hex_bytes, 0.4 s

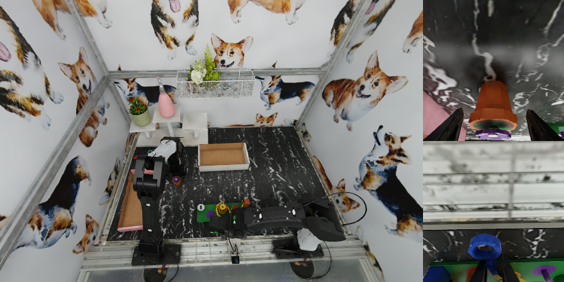R 87 857 198, -1 99 15, -100 0 -4, 15. L -189 857 449, 1 96 -29, 100 0 5, 69. Camera 895, 0 76 65, 100 0 0

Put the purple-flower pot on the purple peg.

8067FF7F9800800800D7E8048007F98008008003B9
